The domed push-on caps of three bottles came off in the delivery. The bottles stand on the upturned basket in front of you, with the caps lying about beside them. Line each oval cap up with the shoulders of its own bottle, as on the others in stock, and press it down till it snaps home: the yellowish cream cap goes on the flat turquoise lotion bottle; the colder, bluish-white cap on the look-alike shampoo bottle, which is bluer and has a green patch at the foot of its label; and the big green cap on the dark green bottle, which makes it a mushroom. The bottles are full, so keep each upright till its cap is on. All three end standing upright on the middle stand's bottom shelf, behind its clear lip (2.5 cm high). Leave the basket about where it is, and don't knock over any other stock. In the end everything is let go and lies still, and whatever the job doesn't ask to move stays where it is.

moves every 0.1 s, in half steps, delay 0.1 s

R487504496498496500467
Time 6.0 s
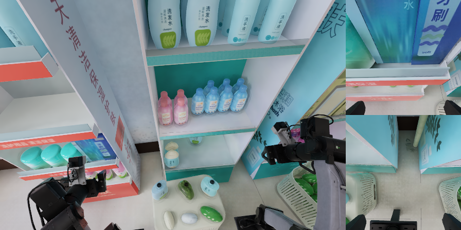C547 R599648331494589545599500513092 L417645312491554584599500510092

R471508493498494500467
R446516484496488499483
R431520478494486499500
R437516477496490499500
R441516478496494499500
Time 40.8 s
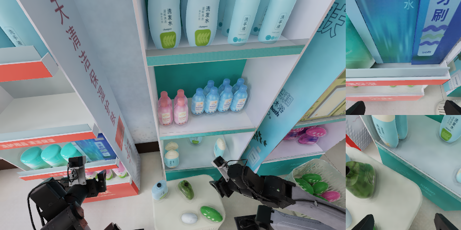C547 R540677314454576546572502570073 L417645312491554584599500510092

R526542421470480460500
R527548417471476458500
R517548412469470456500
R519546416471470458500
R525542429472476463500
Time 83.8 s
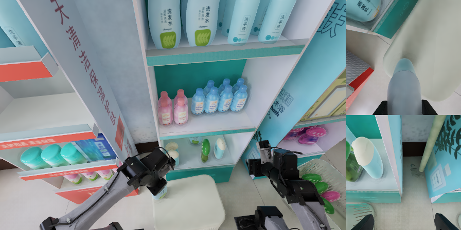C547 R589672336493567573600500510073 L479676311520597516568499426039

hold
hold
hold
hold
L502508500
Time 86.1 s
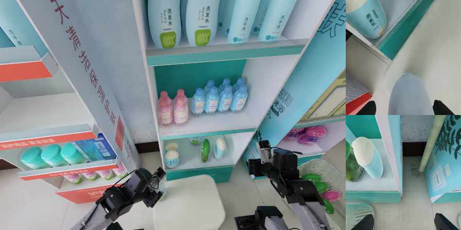C547 R589672336493567573600500510073 L476686310546577544568502427067

L526500515539504452500
L526498515539504452500
L527494511539504452500
L525490510534504459500
L523486510527504464500
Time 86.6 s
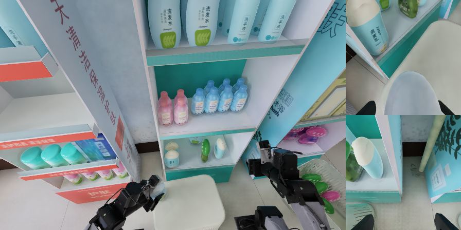C547 R589672336493567573600500510073 L477689311559557557568502427067

L521480510517504473500
L517488505510504479500
L516492503507504483500
L514496498504504487500
L513500498504504489500
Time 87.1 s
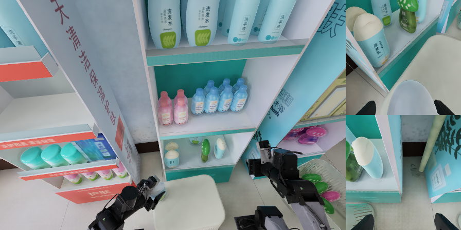C547 R589672336493567573600500510073 L478686312565546561568502426067

L509500497502502490500
L508494499504502490500
L506492501503502492500
L504494501
hold
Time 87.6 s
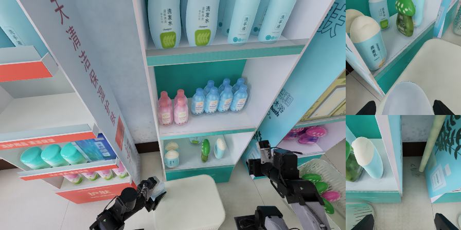C547 R589672336493567573600500510073 L480686312568542560567500425067

hold
L498504502
L498504502
L498504502
hold
hold
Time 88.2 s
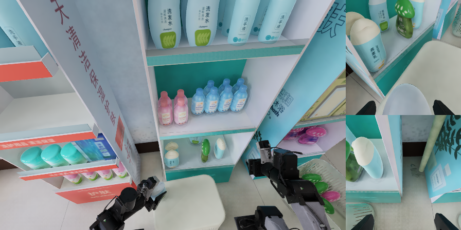C547 R589672336493567573600500510073 L480686312568541561567500426067

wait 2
L500502500500500502460
L500502500500500502460
L500502500500500502460
L500502500500500502460
L498502500500498502460
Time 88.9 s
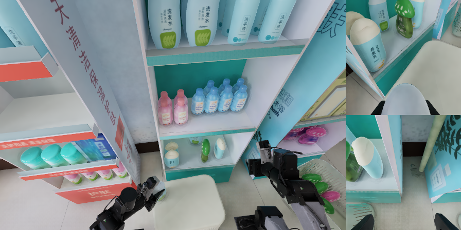C547 R589672336493567573600500510073 L480686312568541561567500425042

L498502500500500502460
L500480500
L500458500
L500442500
L500428500
L502428502507500495490
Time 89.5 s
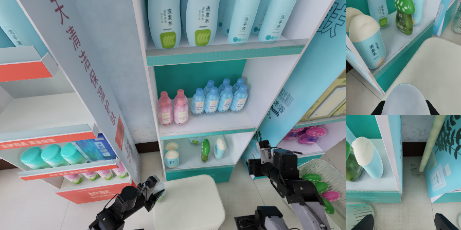C547 R589672336493567573600500510073 L479685311567546559567499426042

L503434505509500493490
L505446505510500492490
L505448505512500492490
L507444507512500490490
L507442507514500490490
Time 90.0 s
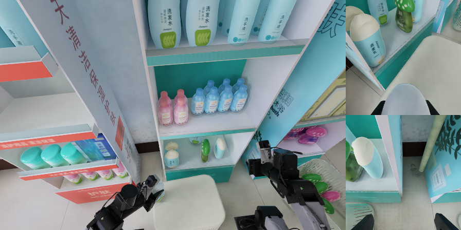C547 R589672336493567573600500510073 L479684311566548558567498426042

L507446507512500490490
L505460505509500493490
L501480504507500495490
L501490504
L500494502
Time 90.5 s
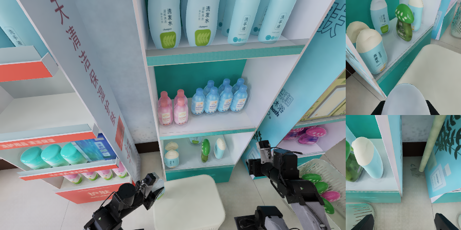C547 R589672336493567573600500510073 L480678311567544560567499426042

L502496502
L502496502
L502496502
L502496502
hold
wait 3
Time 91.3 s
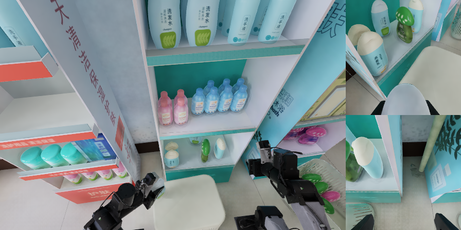C547 R589672336493567573600500510073 L480677312567542560567500426042

L500506498
L500506498
L510506504498494502490
L519508509498490502490
L536508525498480502490
L549510543498468500490
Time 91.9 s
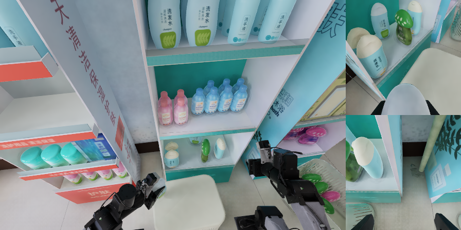C547 R589672336493567573600500510073 L482676312568542561567501425042

L557508559498454500490
L559492569503446494490
L545466567508448489490
L548452571513446484490
L552450572513444484490
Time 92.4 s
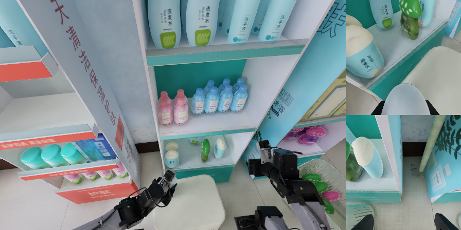C547 R589672336493567573600500510073 L494685318553550568578503437042

L549464559510452488490
L547476557508450491490
L545482557507448493490
L542486552507452495490
L537490557507456497490
